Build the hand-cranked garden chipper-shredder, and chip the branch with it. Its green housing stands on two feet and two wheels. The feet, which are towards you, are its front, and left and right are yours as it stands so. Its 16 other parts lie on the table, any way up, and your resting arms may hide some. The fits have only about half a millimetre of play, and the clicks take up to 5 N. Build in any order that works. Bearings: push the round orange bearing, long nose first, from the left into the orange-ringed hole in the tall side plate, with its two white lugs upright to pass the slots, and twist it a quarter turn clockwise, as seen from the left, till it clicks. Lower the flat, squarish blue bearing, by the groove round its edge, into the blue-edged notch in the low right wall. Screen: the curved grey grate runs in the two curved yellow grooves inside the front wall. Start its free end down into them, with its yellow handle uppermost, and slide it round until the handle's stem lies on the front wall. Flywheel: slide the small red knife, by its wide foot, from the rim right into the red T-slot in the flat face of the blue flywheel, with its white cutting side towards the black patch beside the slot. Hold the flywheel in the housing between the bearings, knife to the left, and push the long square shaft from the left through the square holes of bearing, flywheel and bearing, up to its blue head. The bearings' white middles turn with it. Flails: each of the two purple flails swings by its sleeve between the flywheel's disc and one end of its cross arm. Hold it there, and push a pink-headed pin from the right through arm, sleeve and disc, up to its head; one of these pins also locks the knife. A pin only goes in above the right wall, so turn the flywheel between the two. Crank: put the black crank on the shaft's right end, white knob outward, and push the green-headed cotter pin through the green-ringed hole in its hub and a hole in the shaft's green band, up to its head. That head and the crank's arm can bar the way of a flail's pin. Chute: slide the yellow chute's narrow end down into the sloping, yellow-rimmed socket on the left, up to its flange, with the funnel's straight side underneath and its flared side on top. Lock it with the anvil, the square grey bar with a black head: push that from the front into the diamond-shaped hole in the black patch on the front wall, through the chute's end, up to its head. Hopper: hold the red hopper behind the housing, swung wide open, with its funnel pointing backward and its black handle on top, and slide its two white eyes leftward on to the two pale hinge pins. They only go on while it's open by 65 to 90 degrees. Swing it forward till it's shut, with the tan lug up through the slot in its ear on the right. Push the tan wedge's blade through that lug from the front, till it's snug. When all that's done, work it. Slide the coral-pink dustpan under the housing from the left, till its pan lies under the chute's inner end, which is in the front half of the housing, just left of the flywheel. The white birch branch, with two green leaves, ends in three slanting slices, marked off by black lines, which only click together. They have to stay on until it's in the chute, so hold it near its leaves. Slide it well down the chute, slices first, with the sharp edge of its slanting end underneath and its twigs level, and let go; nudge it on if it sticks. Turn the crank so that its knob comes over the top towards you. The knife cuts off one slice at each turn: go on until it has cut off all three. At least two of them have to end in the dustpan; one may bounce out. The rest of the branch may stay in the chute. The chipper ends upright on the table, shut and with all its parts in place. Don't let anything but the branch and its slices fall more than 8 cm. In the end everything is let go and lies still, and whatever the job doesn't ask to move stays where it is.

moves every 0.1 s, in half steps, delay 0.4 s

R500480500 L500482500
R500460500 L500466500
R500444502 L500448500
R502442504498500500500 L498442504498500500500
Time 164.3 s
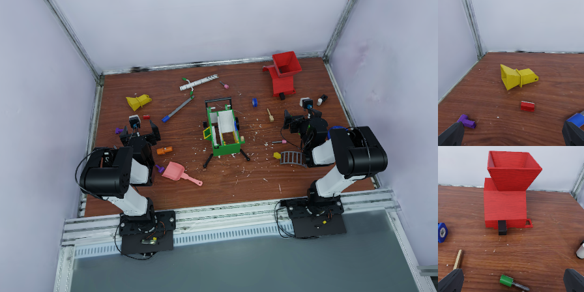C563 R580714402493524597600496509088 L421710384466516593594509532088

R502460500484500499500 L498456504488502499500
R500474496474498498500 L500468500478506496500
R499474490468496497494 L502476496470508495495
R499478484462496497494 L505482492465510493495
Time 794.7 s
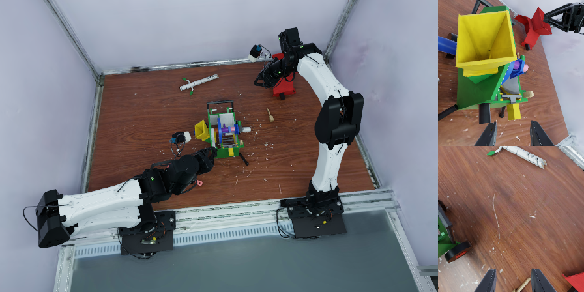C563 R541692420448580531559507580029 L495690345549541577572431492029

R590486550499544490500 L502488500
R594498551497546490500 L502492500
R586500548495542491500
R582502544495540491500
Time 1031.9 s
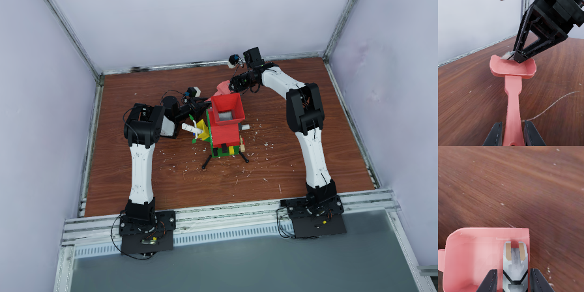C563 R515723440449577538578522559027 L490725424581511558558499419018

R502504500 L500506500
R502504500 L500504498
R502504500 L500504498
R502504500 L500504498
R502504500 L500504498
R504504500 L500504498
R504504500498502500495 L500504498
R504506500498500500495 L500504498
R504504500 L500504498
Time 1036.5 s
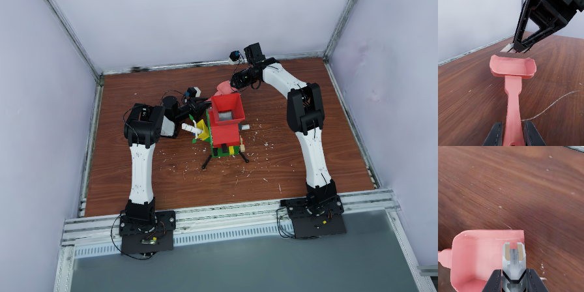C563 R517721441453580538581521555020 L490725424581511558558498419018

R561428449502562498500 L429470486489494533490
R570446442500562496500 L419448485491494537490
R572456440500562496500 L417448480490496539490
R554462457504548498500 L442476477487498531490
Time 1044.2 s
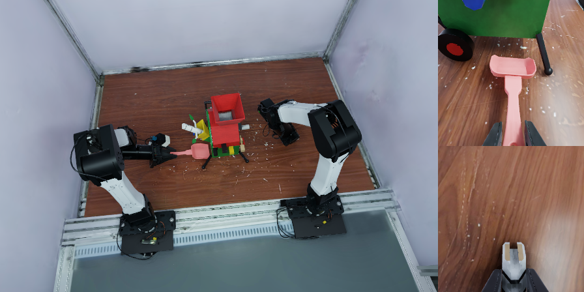C563 R578735379553584513534493406020 L459725359588544517519499402019

R500510500 L500546504
R500510500 L507538507504504500500
R500510498 L515530507
R502510496 L527524510
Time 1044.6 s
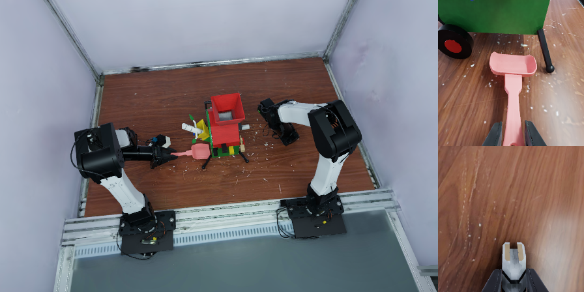C563 R578735379553584513534494406020 L459728359589543517519499402019

R502508496 L537520511
R500506498 L545514514
R500504498 L544508520
L536500525504496500500
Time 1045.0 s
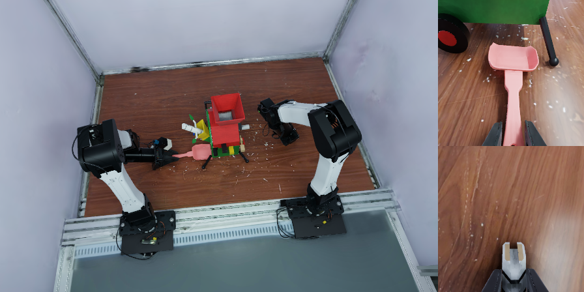C563 R578735380552584514534495406020 L460732359589543516517500402019

L530500527506494501500
L524500526506494501500
L522500522504496502500
L518500522
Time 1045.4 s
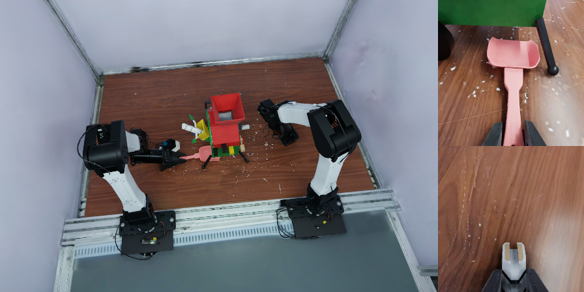C563 R578736380553584514534494406020 L468734358590542513515499401019

L514500519504496502500
L512502517504496502500
L514502517506496503500
L514504517506498503500
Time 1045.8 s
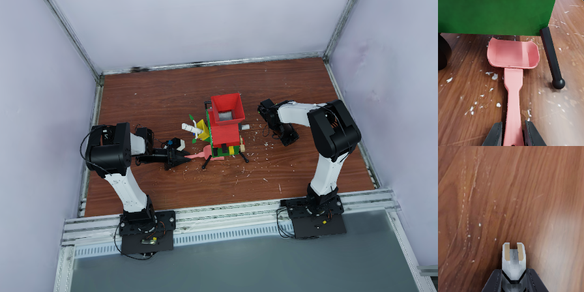C563 R578736380553584514534494406020 L472734359590542514516498401019

L509504515506498505500
L503504514506498505500
L501504512504496504500
L501504512504498504500
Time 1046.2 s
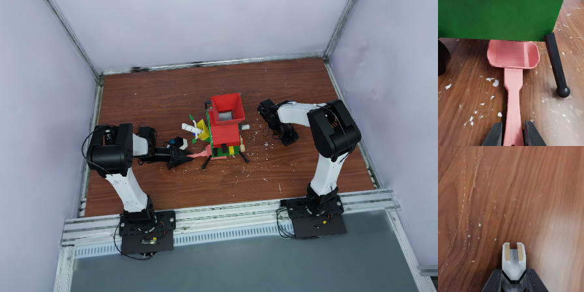C563 R578736380553584514534494406020 L474734360590541514516498401019

L501504510504498504500
L501504510504498504500
L499504510504498504500
L497504508
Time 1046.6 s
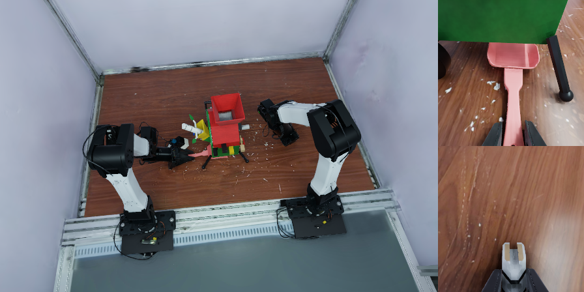C563 R578736380553584514534494406020 L475734361590541515517498401019

L497504506
L498504504
L498504502
L498504502
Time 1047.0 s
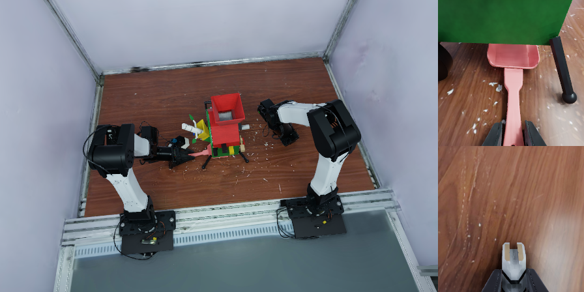C563 R578736380553584514534494406020 L475734361590541515517499401019

L498504500
L498504500
L498504500
L498504500
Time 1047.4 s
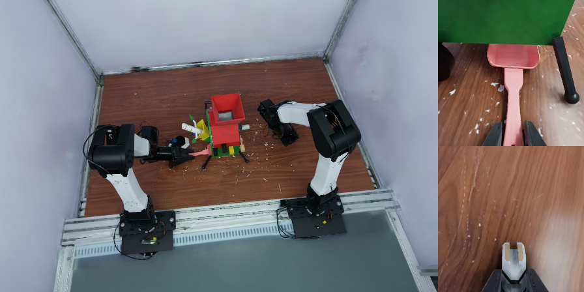C563 R578736380553584514534494406020 L475734362590541516517500402019

hold
L498502500500500502514
L498502500500500502511
L500502500500500500506
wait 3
R500502500500500500507 L500502496
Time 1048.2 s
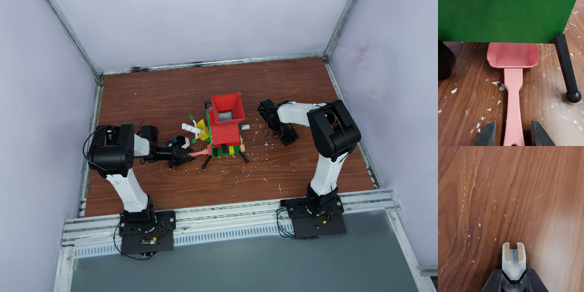C563 R578736380553584514534494406020 L475735362589542516518501402030

R500502500500500500507
R500500500500500500505
hold
hold
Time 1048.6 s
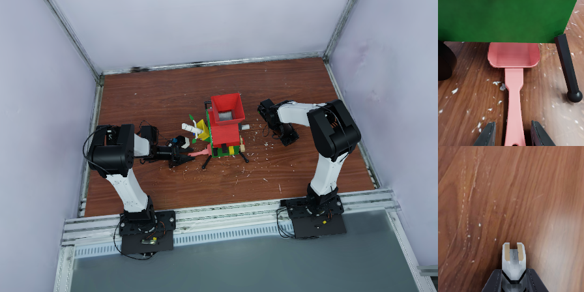C563 R578736379553584513534493406022 L475735362589543517518501402030

hold
R498500502502500502506
R498500502502500502506
R498500504
R496500504
R496500504 L500502496
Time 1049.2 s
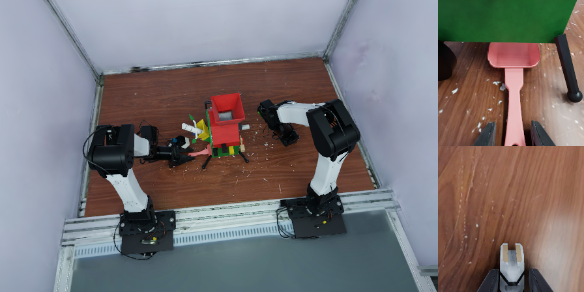C563 R578736379554583513534492406028 L475735362589543517518501402030

R498500504
hold
hold
hold
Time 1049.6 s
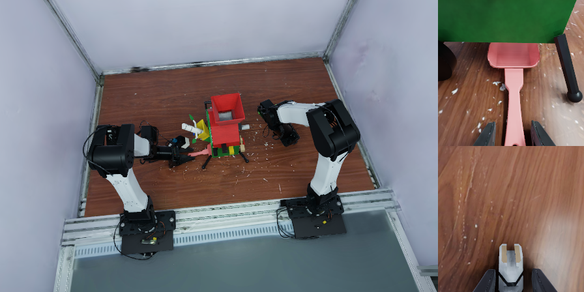C563 R579736379554583512534492406031 L475735362589542517518501402030

hold
R498482502 L486494497
R498464502 L472486495
R498456504500498502500 L459476492
R500448504500494498500 L452468494
R504448504499484494500 L451452491505496507500
R506452503495472491500 L453436490513494511500
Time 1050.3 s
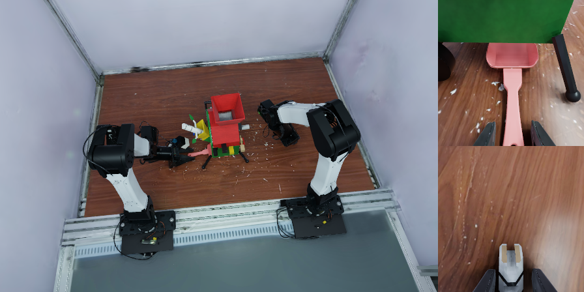C563 R578736379552584512534493406031 L474735361589542516517501401030

R508458501491466489500 L461412488519492516500
R508464499491462487500 L471400483519492516500
R510468497489462487500 L480400476515492515500
R510470499491462487500 L491402471509492513500
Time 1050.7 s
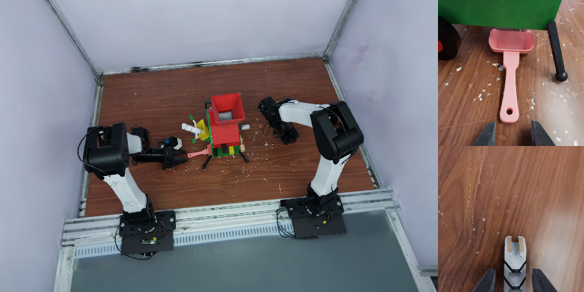C563 R576732380549586515539494408031 L466732359587546518521498402030

R510468505493462489500 L499404470507492513500
R510470505493462489500 L503400472507492513500
R510474505495472489500 L503420486505494509500
R510474505495472489500 L509416487505494507500
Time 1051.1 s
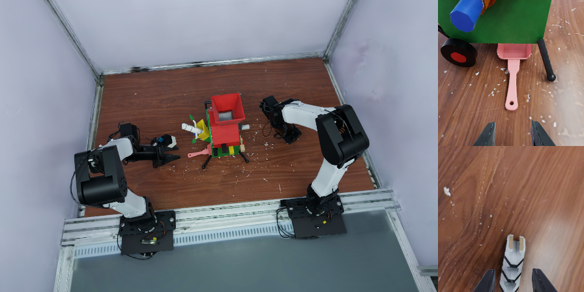C563 R577730379547586518553488416031 L462719356581552526524510404030

R510474505495470489500 L514414483503494506500
R510472505495466489500 L518394482507494511500
R510474505499476492500 L513410491509494507500
R507474507497474492500 L515412489507494507500
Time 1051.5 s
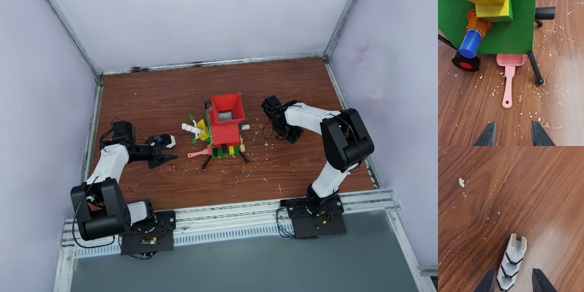C563 R576729379545586522566484426031 L461709352576558529527513404030

R507476507497472490500 L518416484503492508500
R510474505495468489500 L526396482507494511500
R510476505499476492500 L517410489510494505500
R509476507499474492500 L519414490507492507500
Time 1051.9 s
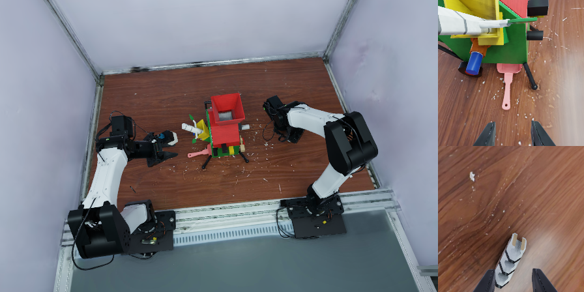C563 R576728379543587525575481436031 L463698349572562530527515405030

R507476507497472492500 L523416488503492508500
R508476505495468491500 L533396485507494513500
R507476507499476492500 L521412494509492507500
R507478507497474492500 L524420498505490511500
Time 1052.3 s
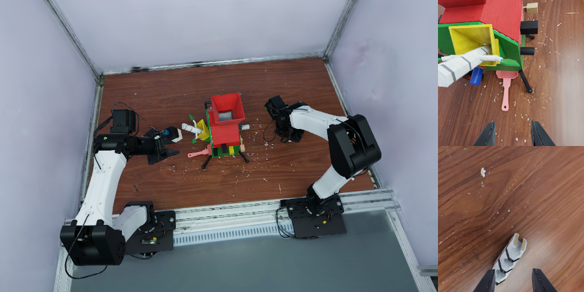C563 R577727379540587527582478448031 L466688347568567531526517405030

R505478507497470492500 L530424503501490516500
R506478505497468492500 L540412504505494516500
R506476505495462491500 L538426520502494520500
R505474507493456491500 L533452531496492526500
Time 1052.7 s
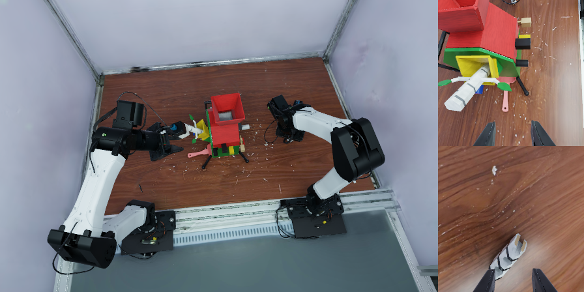C563 R576727379537588529589476460031 L471678345562572531524519405030

R505476509493452491500 L528482547490494527500
R503478506493452491500 L523506556488496527500
R503480506495460491500 L510512547490496521500
R501480508495460491500 L504516547490498517500
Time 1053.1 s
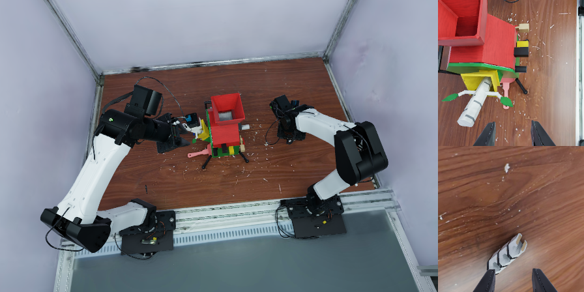C563 R577726378533589531594474477031 L479670347551582525518518403030

R503480508495460491500 L500516548491502513500
R503480506497464492500 L502512546493502509500
R503480506495460491500 L498512544493502507500
R501480506493456493500 L497506538496502504500
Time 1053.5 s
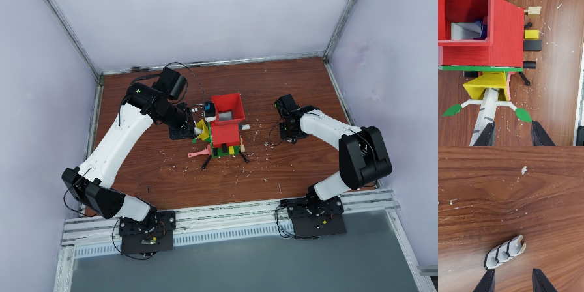C563 R577725378527591533596472499031 L482677355535593513516508402030

R503482506497466494500 L499488528
R501482506497462494500 L501482516506502497500
R499480508495458493500 L503472508509502493500
R501482506493452493500 L507466509511502491500
